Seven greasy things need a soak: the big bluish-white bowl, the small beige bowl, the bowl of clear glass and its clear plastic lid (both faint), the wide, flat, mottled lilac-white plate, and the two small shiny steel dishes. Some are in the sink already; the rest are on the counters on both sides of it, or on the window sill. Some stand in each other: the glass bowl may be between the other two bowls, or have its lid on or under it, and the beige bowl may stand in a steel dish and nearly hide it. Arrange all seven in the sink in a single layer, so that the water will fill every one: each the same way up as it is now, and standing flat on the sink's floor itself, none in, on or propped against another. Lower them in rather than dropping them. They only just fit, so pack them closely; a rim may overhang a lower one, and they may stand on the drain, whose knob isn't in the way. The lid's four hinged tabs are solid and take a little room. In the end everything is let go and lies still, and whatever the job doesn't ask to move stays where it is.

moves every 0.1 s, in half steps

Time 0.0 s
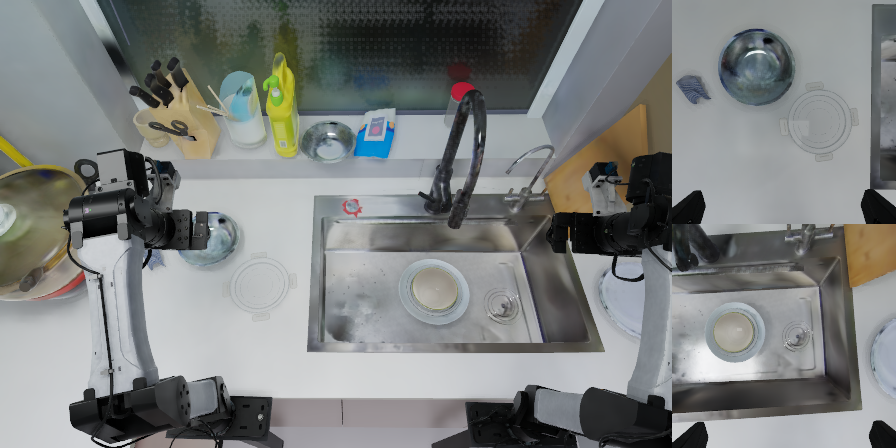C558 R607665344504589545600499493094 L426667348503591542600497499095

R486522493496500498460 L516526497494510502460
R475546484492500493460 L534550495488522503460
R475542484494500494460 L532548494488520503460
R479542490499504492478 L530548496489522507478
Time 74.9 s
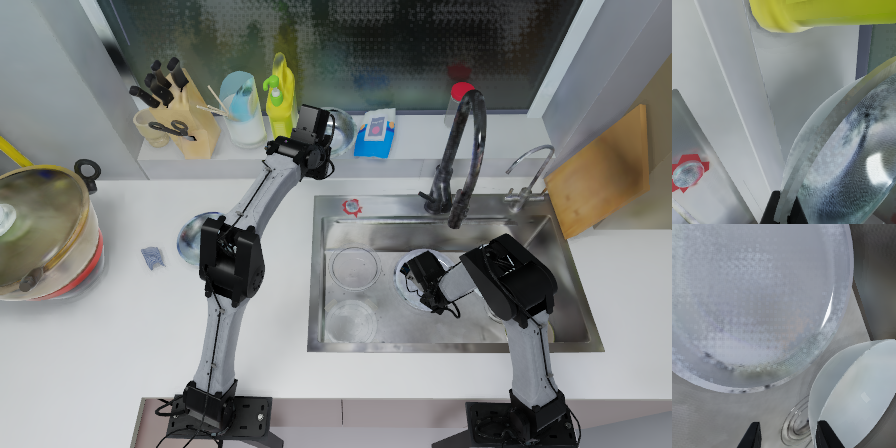C558 R573767364531584544553446566033 L490698422518574565519433572005

R547424540504488506500 L524472397490532503495
R544432529500486506500 L530502398488534505495
R547436521498486504500 L531518400486536505495
R551434520498486504500 L531520402488536505495
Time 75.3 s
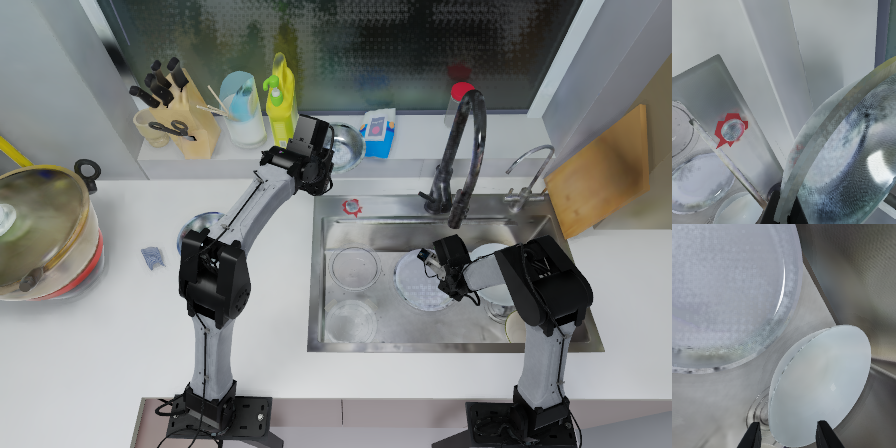C558 R582758369530584544554447565033 L492696406525578557531438572005

R533448514500488504500 L527510432492528503495
R531448514500486504500 L531508436496528502495
R533446514500486504500 L533512432496530502495
R543436519500486504500 L536528414492534503495
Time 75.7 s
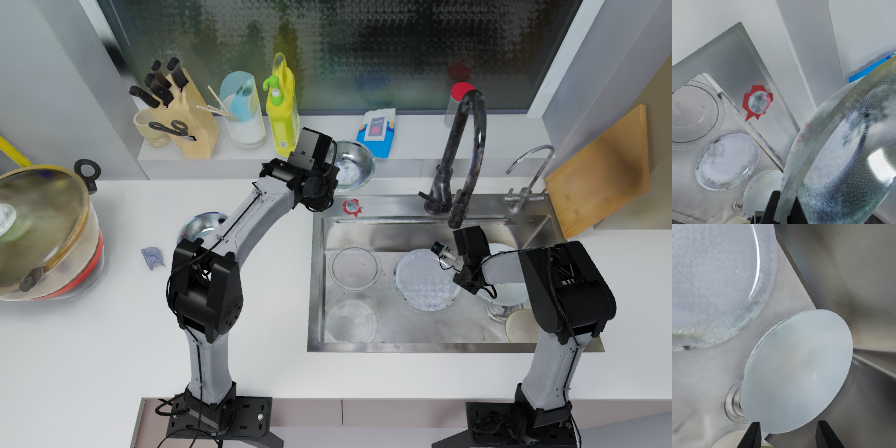C558 R590752370529585543553448567033 L496698395531580551541441569005

R535442521504490504500 L533518434494528504495
R530438526504488504500 L538526443496526502495
R530434530506486504500 L540538447498526502495
R539422537508486505500 L545554437496530502495
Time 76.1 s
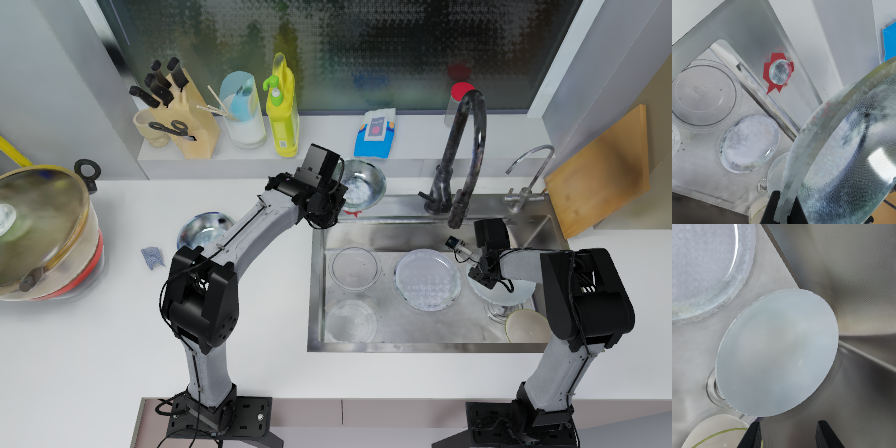C558 R597747370528586542553450568033 L500701387535582546549442566005

R532428534508488505500 L538542453496524502495
R530428534508488505500 L543540463500524500495
R530428532508486505500 L547542467502524498495
R538420533508486507500 L551558460500526500495
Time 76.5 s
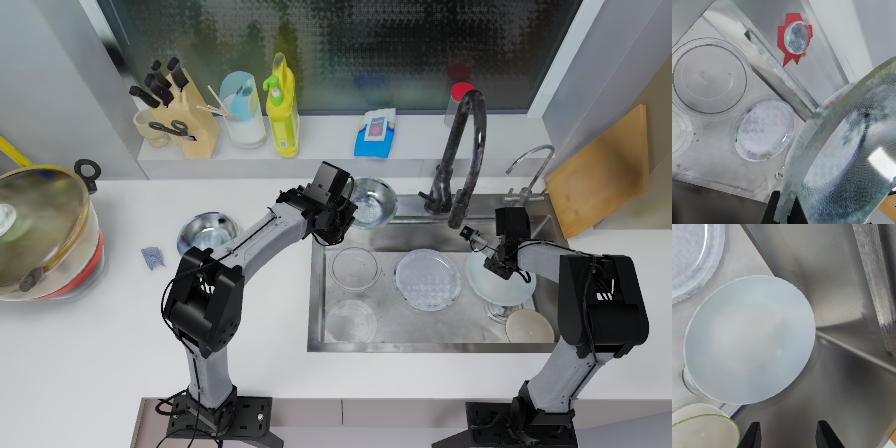C558 R606740374527586542553450568033 L506710379539583539558445560005

R530428532510488505500 L541548465498522500495
R528428534510488505500 L546550469498522500495
R528434530508486505500 L550560472498522500495
R536428533510486505500 L557578464496524502495
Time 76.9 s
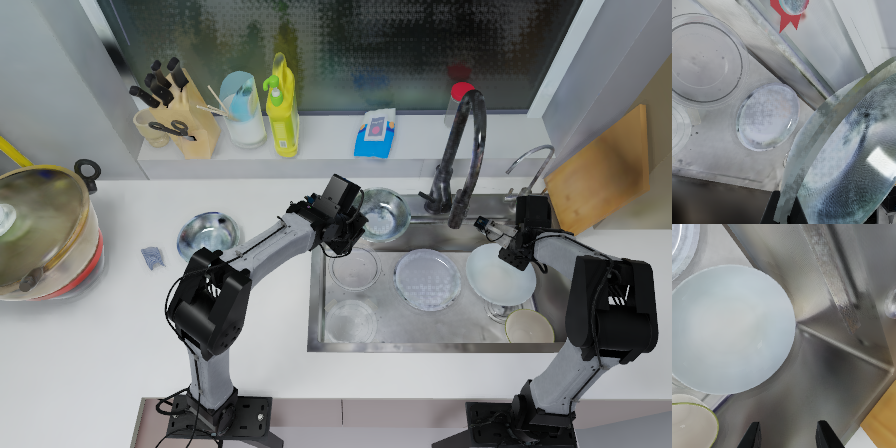C558 R611734376526586543553450568033 L512713375543582537562443554005

R532436528510490505500 L545578467494520506495
R510448523510488503500 L547586467492522505495
R493460518508488503500 L546586469494522506495
R487464517510488503500 L555592466494524506495
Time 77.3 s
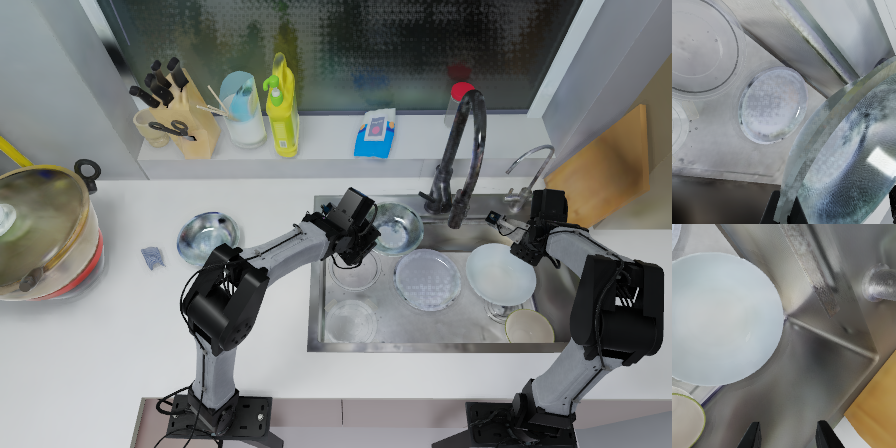C558 R617731377525587543554451569033 L521722371546582532568443547005

R489462519510490503500 L545582465492520505495
R490460521512490503500 L547584463492522505495
R490460521512492501500 L547582463492522505495
R493462520512492501500 L555590462492526505495
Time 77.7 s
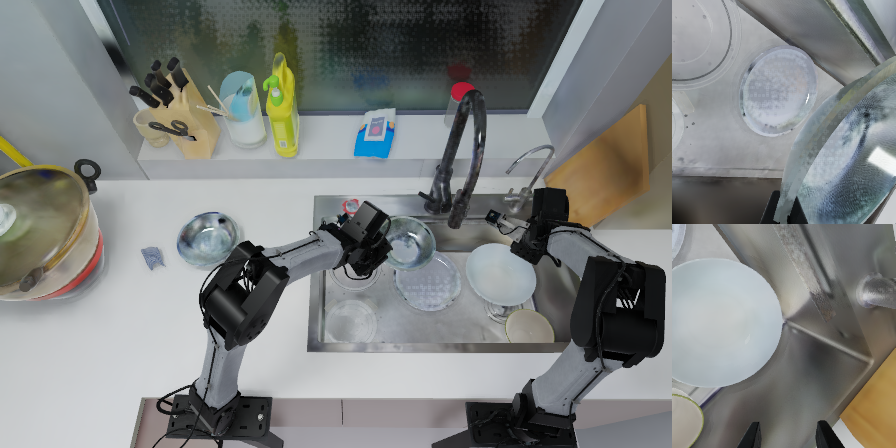C558 R617729379523586545553450569033 L528731366548584527573445541005

R495472514508496501500 L545578465492522505495
R495488508 L550572468494522504495
R498500504 L558564472496522502495
R498504500 L568568473498524502495
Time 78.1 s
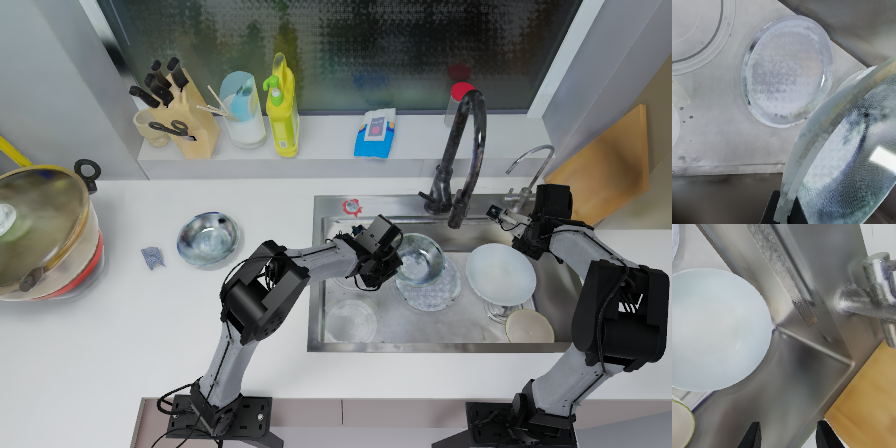C558 R616725380522585548552448568033 L535740362548585520578448534005

R498504498 L554562472496520502495
R498504498 L550566468494522504495
R500504498 L552568468494522504495
R500504498 L565576467496524502495
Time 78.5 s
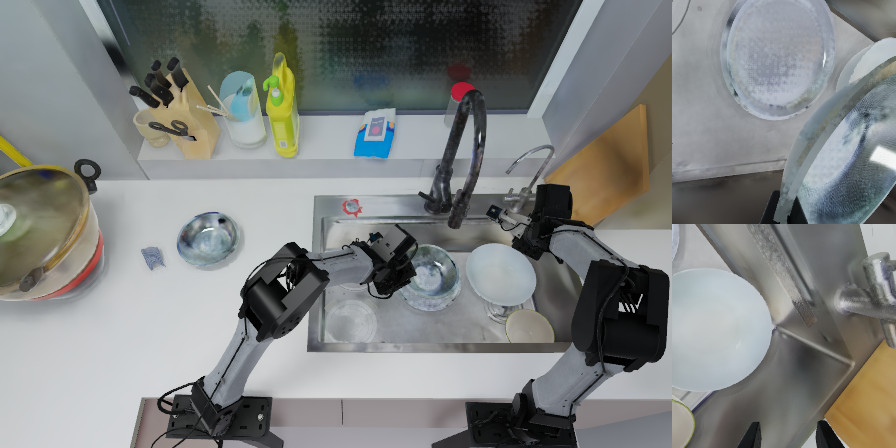C558 R616725380522585548552448568033 L544746358550585516581448527005

L547568467496520504495
R500504500 L547572459494522504495
L551572462494522502495
L563578464494524502495
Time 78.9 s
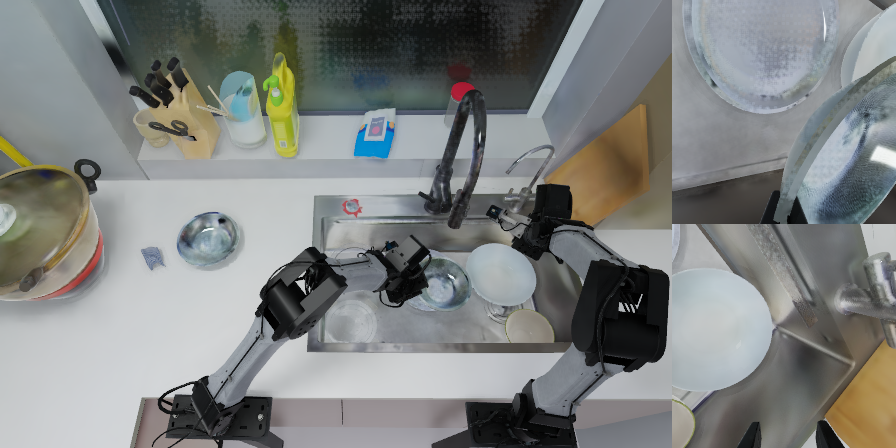C558 R616725380522585548552448568033 L552754355551585511583447519005

L545570465494520502495
L543574459494522504495
L545576457494522502495
L557584460494524502495
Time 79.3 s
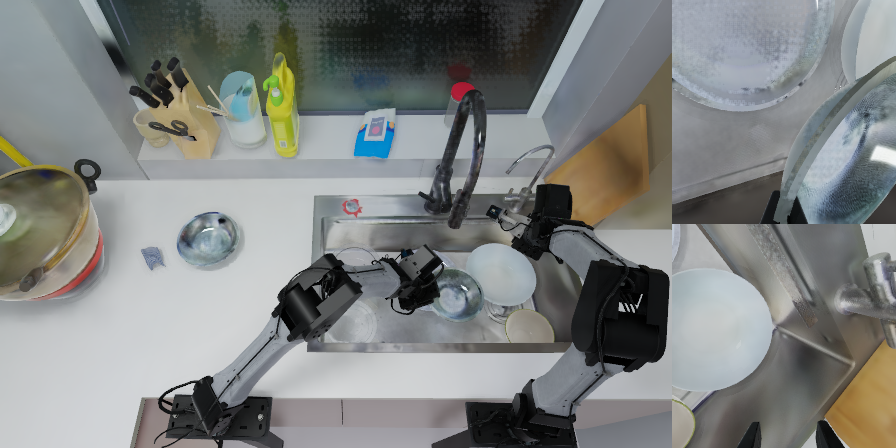C558 R616725380522585548552448568033 L561761351553584507584446511005

L541576461494520504495
L537580457492520503495
R500504498 L535584456492520503495
R500504498 L541588459494522502495
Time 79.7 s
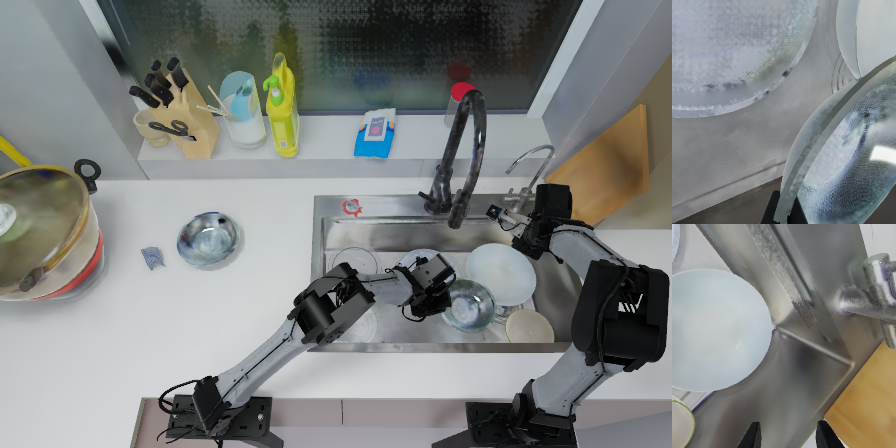C558 R616725380522585548552448568033 L570768348556583503583444504005

L523580460492518505495
L505580460491514507495
L495576466491510507495
L492576473492506505495
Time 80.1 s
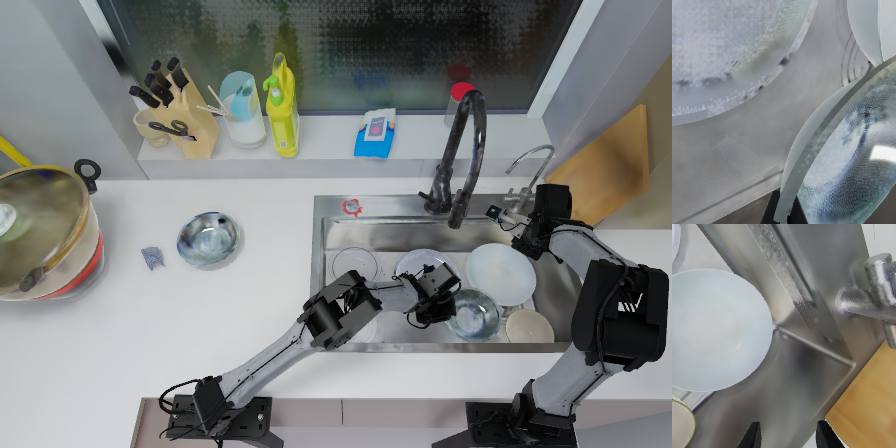C558 R616726380522585548552448568033 L573774345556583500583444500005

L492576475492506505495
L494566475494506506495
L498558478494506504495
L498552478494506502495
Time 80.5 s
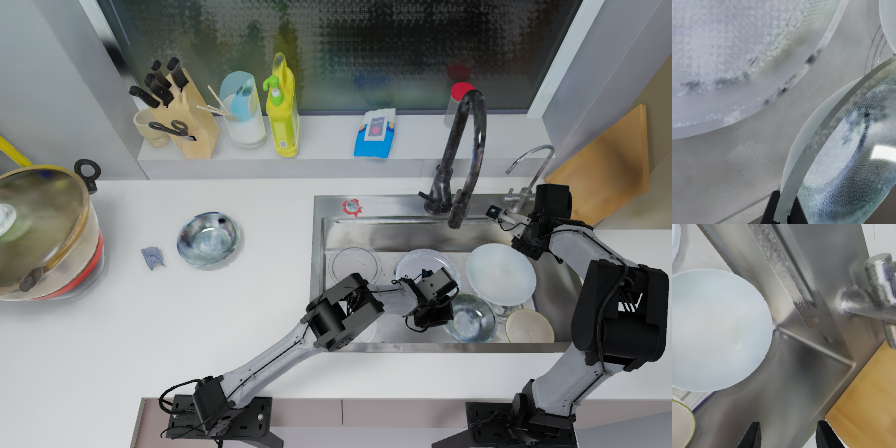C558 R616726380522585548552448568033 L572780344555584499584445500005

L497552480496506502495
L493556479494504504495
L493558479494504504495
L493554479494504506495
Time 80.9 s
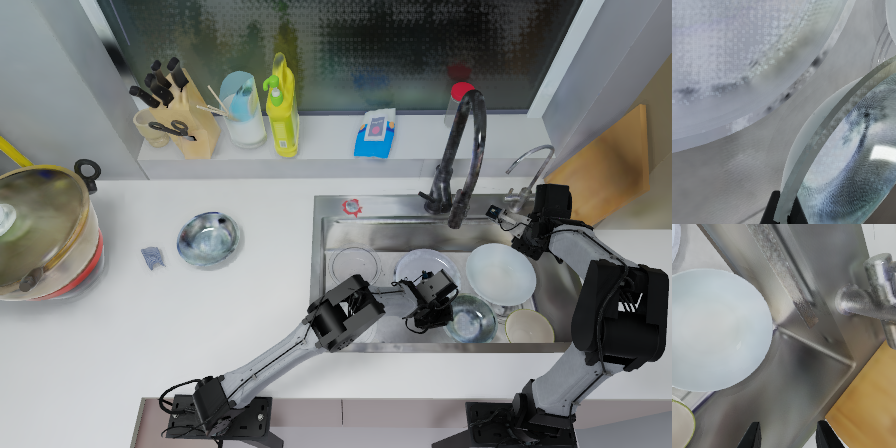C558 R616726380522585548552448568033 L573782344555583499583445500005

L491548479494504506495
L491542479494504504495
L489540479494504506495
L489540479494504506495
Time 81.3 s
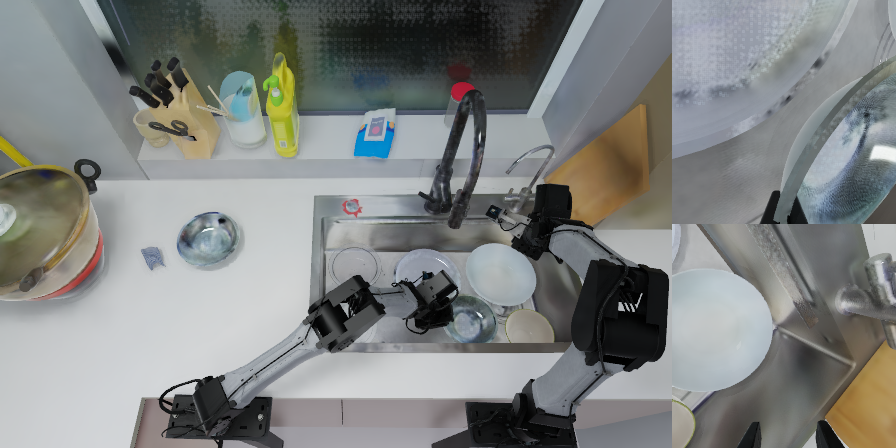C558 R616726380522585548552448568033 L573783344556583499583444500005

L489540479494504506495
L489540479494504506495
L487536479494504506495
L491526485496504504495
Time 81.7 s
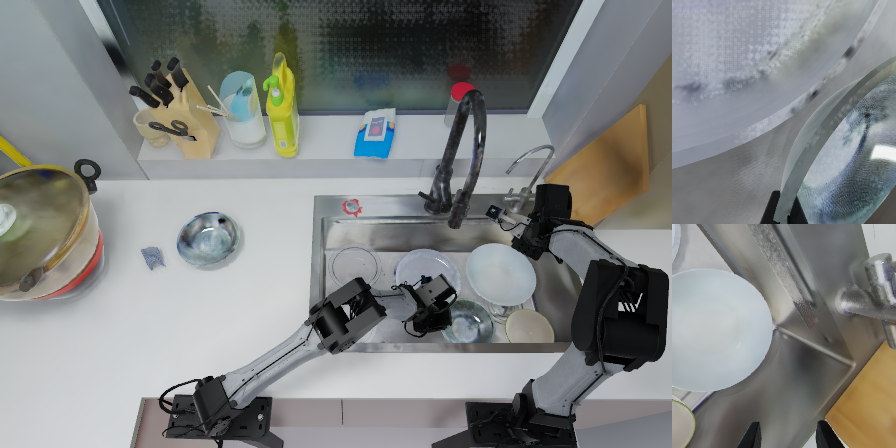C558 R616726380522585548552448568033 L573787342555584497584445500005

L496510494
L494508496
L492508495
L492508495
L492508497
L492508497
L492508495
L492508497
L492508497
L492508495
L492508495
L492508497498498504527
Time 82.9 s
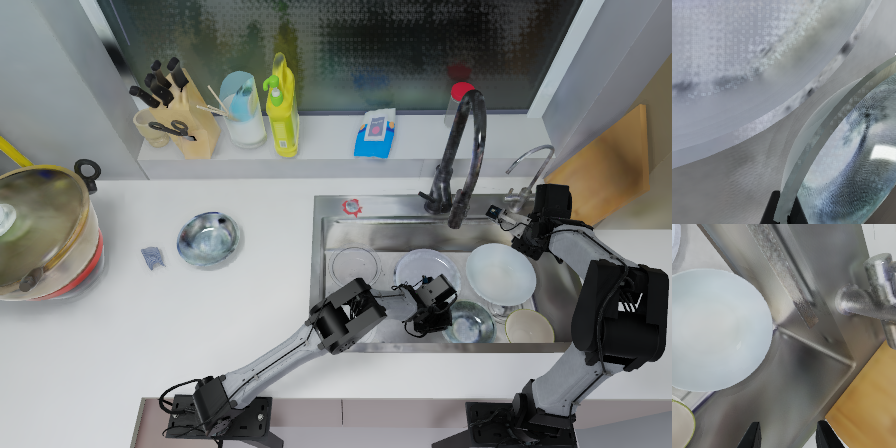C558 R616726380522585548552448568033 L573787342555583496583445499008

L492508497498498504527
L494506498498498502520
hold
L506490504
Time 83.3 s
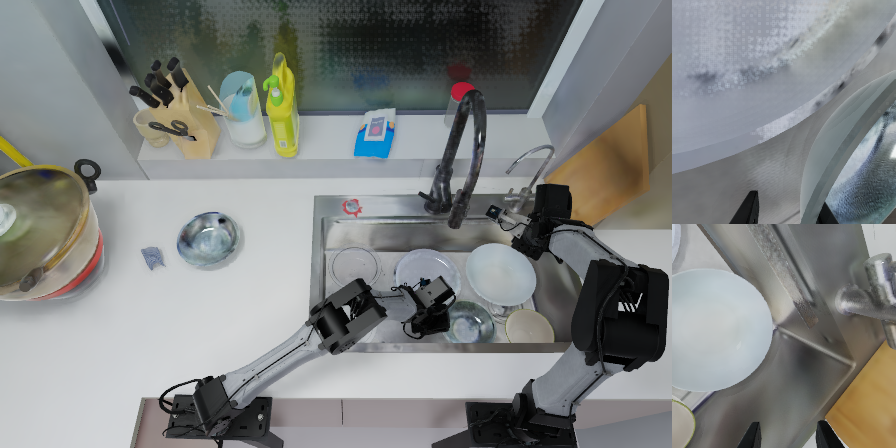C558 R616726380522585548552448568033 L571789341553585495585447500031

L506490504
L505470508
L503452512
L493434514
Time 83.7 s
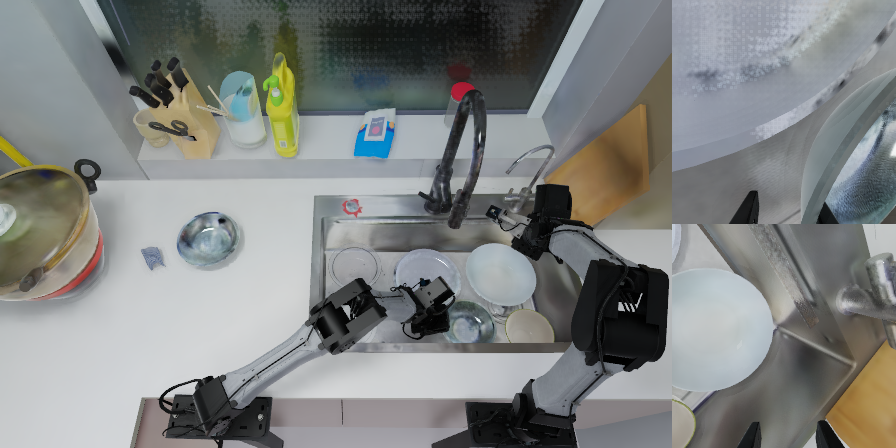C558 R616726380522585548552448568033 L570789340553585495585447500031

L487416515
L493384518
L504354528505500492500
L489340537507498490500
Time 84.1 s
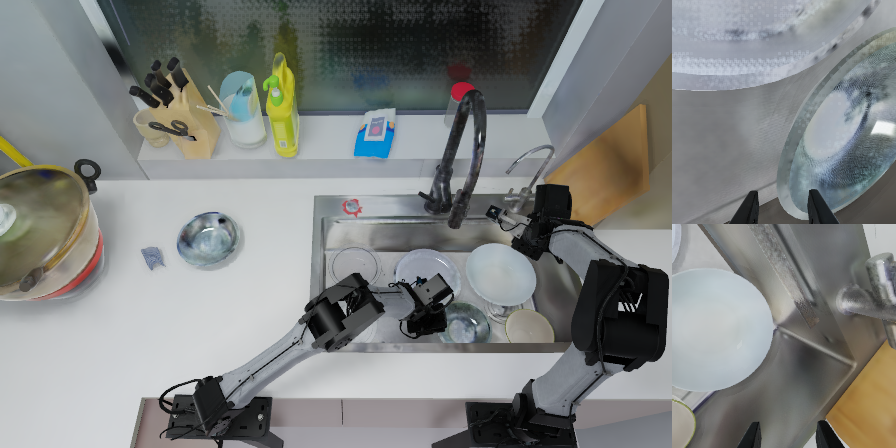C558 R616726380522585548552448568033 L567779339550586493587450501031

L467338542507498490500
L431354543505494492500
L410368548502492494500
L410390546502492494500
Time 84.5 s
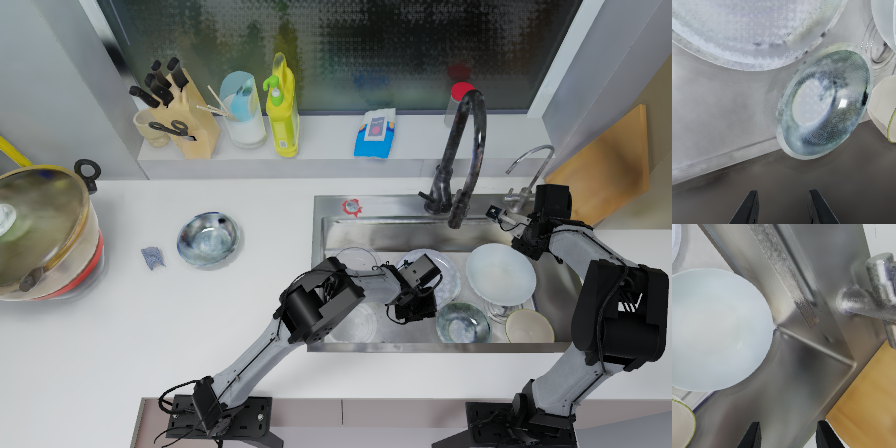C558 R616726380522585548552448568033 L555762343550586495587450505031

L421404542504494494500
L431414537504496494500
L456430525504500494500
L454432525505498492500
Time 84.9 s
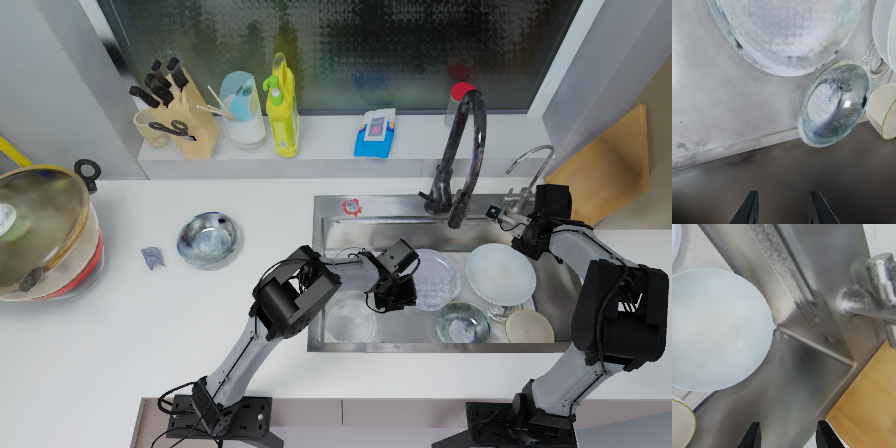C558 R616726380522585548552448568033 L543754346549587496587451508031

L444432528505496492500
L428428531504494494500
L449430536507496492500
L449430534509496493500
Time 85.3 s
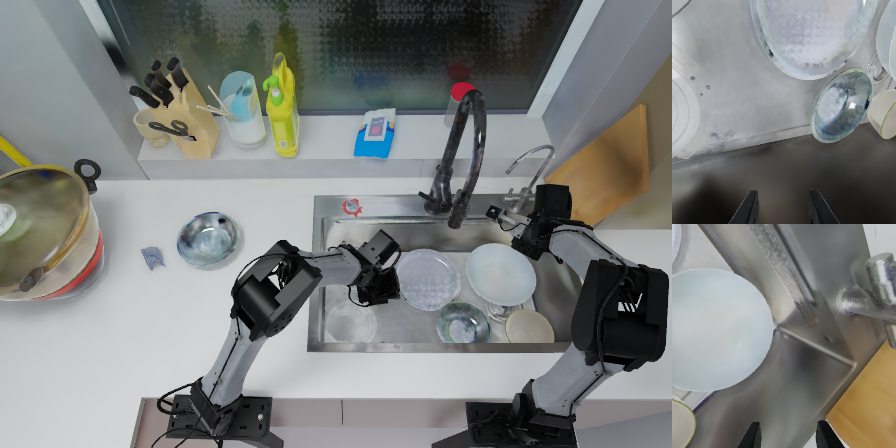C558 R616726380522585548552448568033 L533749349549587498587451512031

L444434528509498493500
L426434525506496494500
L444438528506496494500
L444436530508496495500
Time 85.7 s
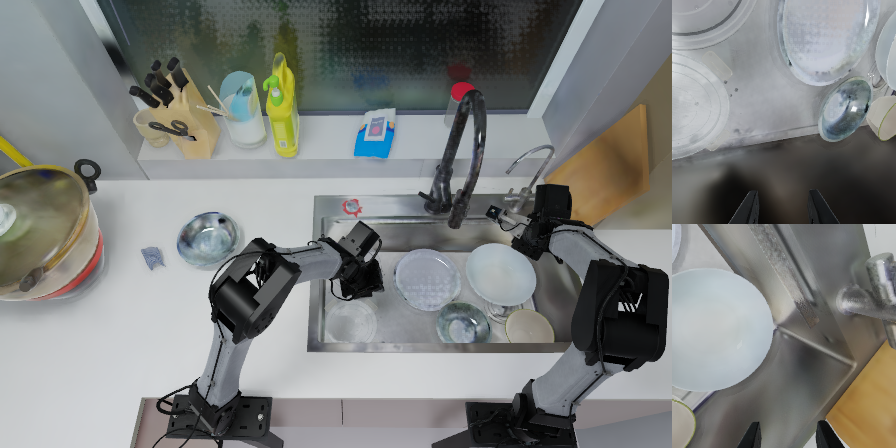C558 R616726380522585548552448568033 L523745351549587500586452515031

L440438524508496495500
L424438521508494497500
L438444522508494497500
L440444524510496497500
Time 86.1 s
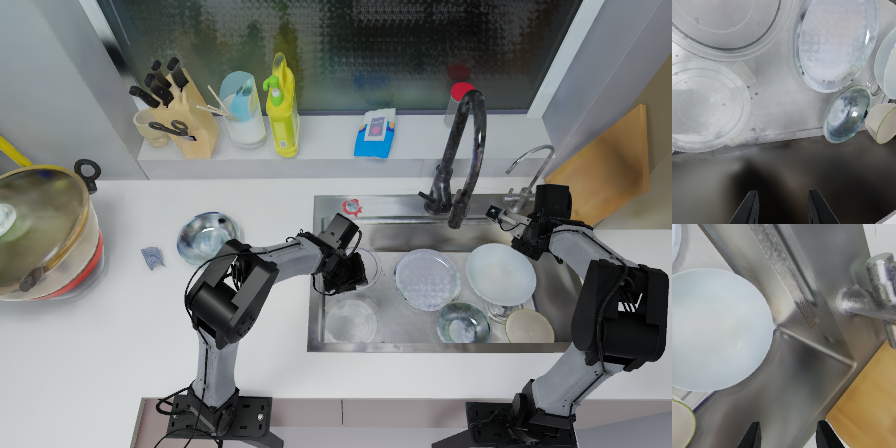C558 R616726380522585548552448568033 L512739354549587504586451518031

L436446521510496497500
L420444520510494497500
L434448521510496497500
L436448521510496497500
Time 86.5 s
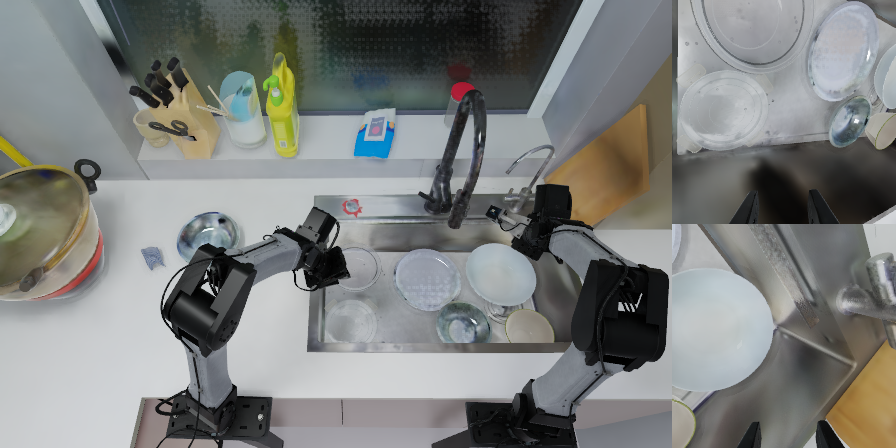C558 R616726380522585548552448568033 L501735357548587508585451521031

L435450517510496499500
L419450516510494499500
L435454515510496499500
L435454515510496499500
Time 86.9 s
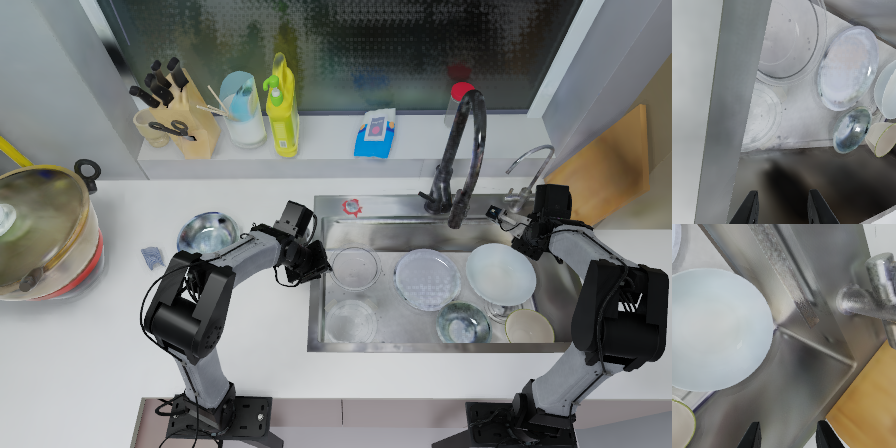C558 R616726380522585548552448568033 L490731359547588512584452524031

L431458513510498499500
L415456514510494501500
L433458513510496499500
L435458513510498499500
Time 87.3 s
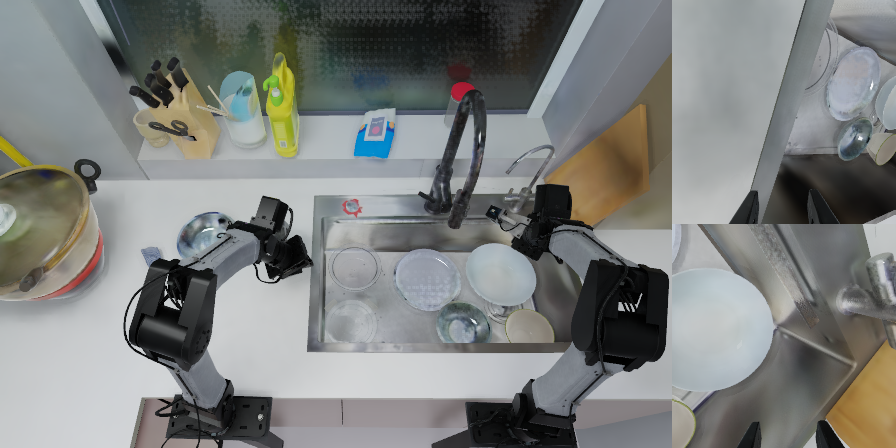C558 R616726380522585548552448568033 L479728361545588516584452527031

L433462511510498501500
L415462512510496501500
L433462511510496501500
L433466509512498501500
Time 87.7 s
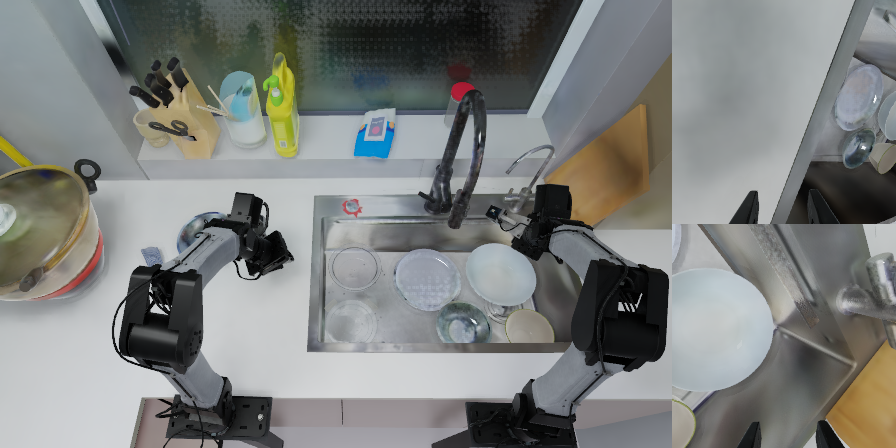C558 R616726380522585548552448568033 L467726363543588520583453530031

L431470509512498501500
L415472512512496501500
L433472509510496501500
L437470509512498501500
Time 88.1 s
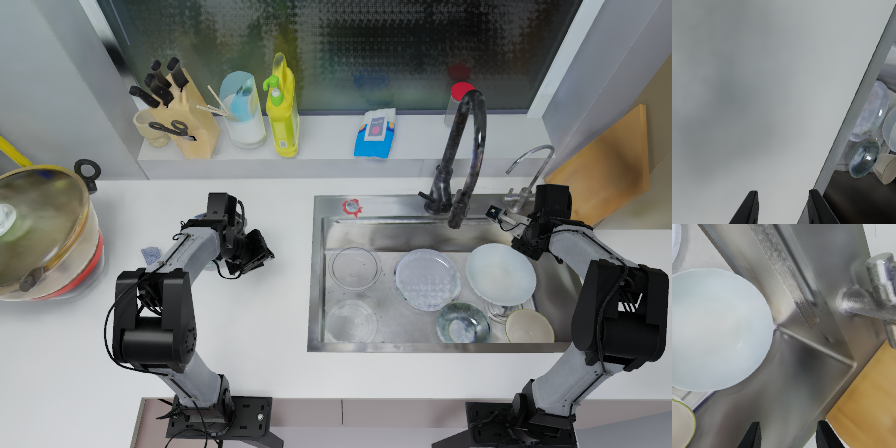C558 R616726380522585548552448568033 L455726364540588523582454533031

L435466511512500501500
L417462516514496501500
L431462517514496501500
L432460523516498501500
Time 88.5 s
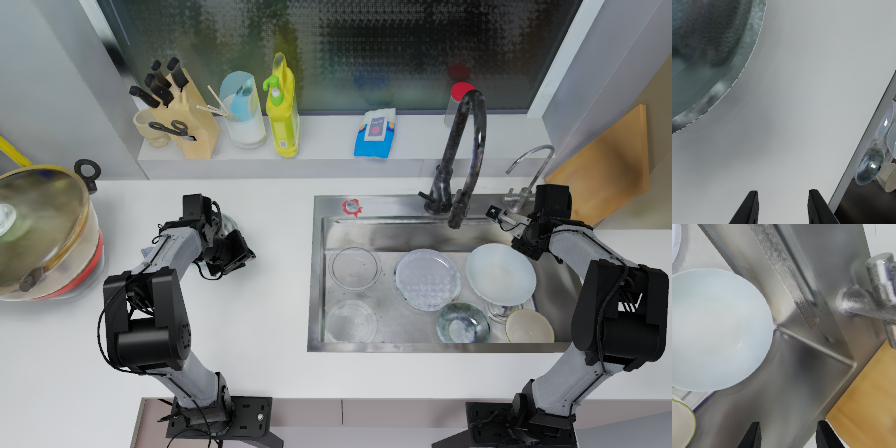C558 R616726380522585548552448568033 L445726364538589526581454537031

L430460525516500501500
L414462528516496501500
L430468523514498501500
L435478517512498501500
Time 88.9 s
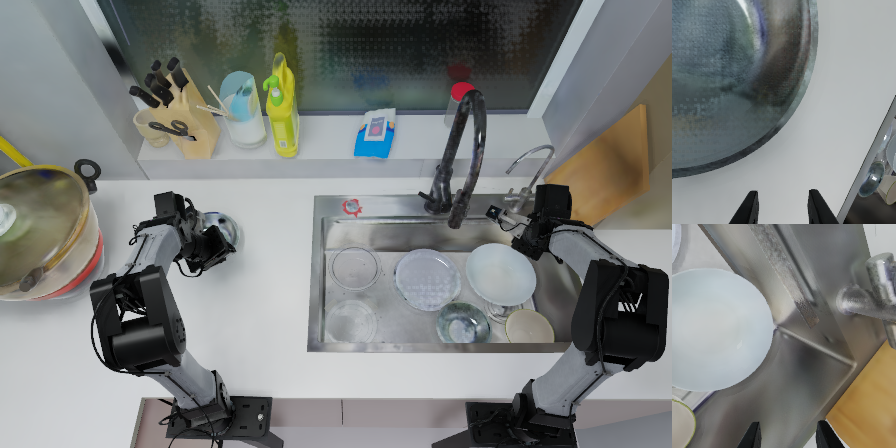C558 R616726380522585548552448568033 L432723367536588532580453538031

L431482515512498501500
L412482520514496501500
L428480521512496501500
L430482521514498501500
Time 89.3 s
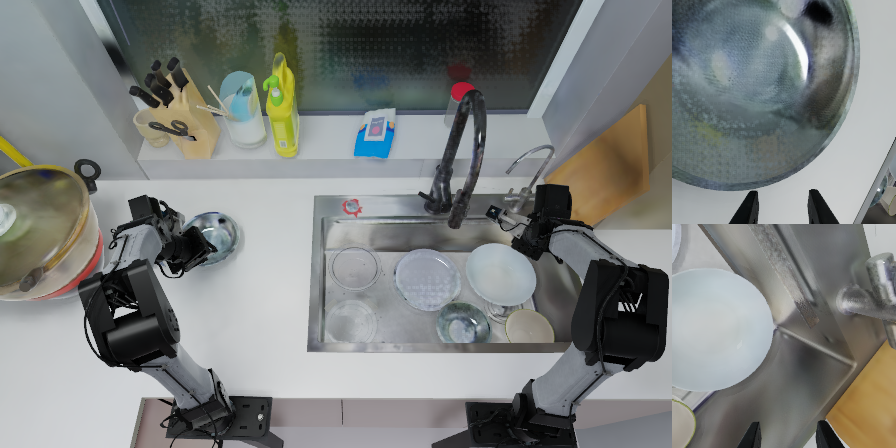C558 R616726380522585548552448568033 L421724368534587535578453541031

L428484519514498499500
L418486518514496499500
L427484517514496501500
L443488518514500501500
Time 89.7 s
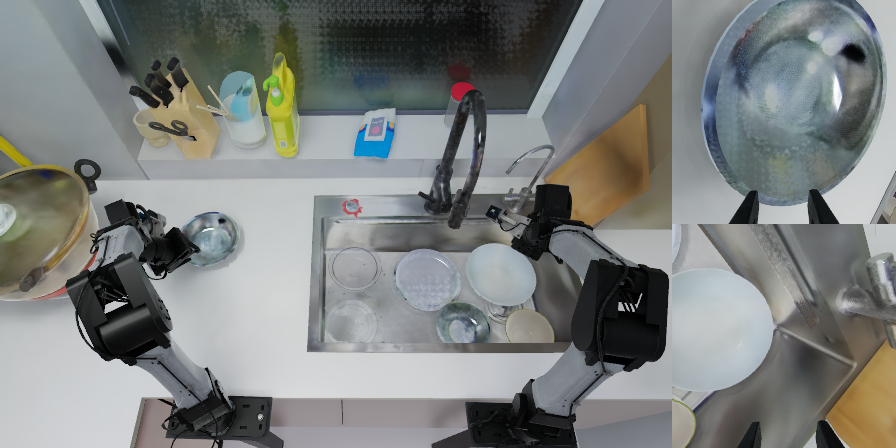C558 R616726380522585548552448568033 L410725369533586539576452543031

L454490521514502501500
L454494521514500501500
L456492521514498501500
L460486521514500501500
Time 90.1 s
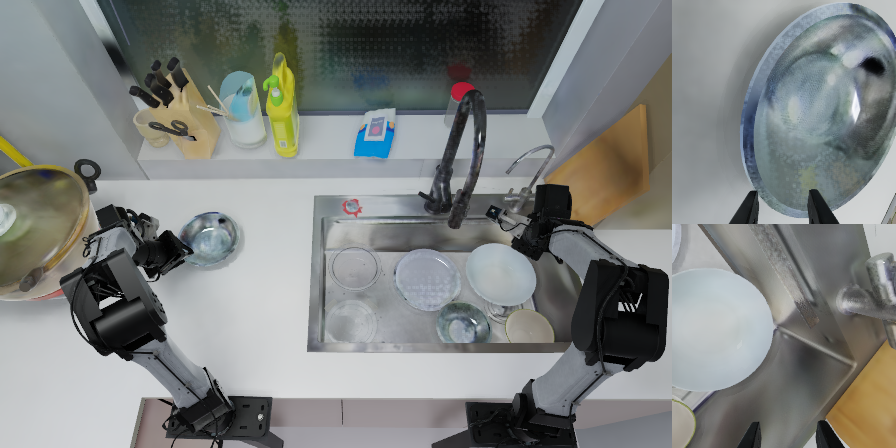C558 R616726380522585548552448568033 L405728369533586540575451544031

L464484523514500501500
L466482524514500503500
L468484522514500503500
L468484522514500503500
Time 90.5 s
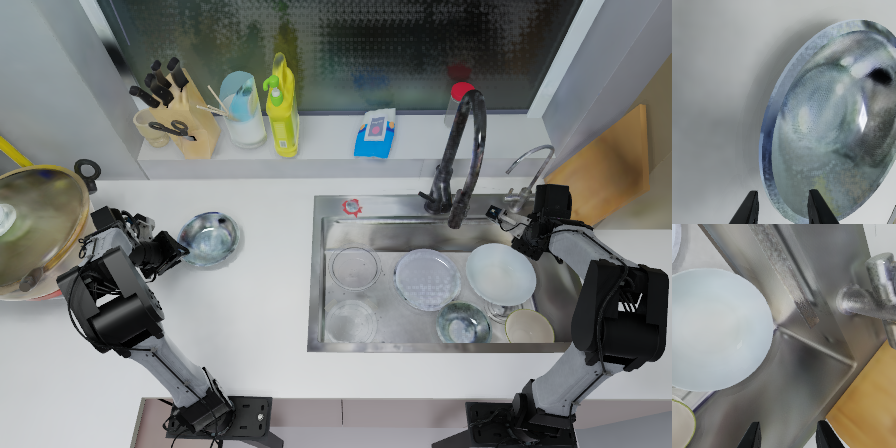C558 R616726380522585548552448568033 L403729369533585541575450544031

L466484522514500503500
L470482520514500503500
L477478518512500503500
L481476519512500503500
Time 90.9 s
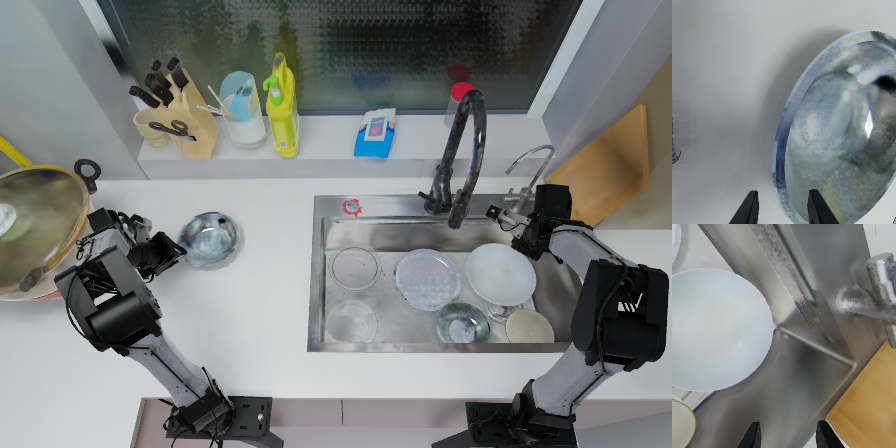C558 R616726380522585548552448568033 L400730370532585542575450543031

L483476519512500503500
L483476519512500503500
L483476517512500501500
L485480515510502501500
L491486509506502500500
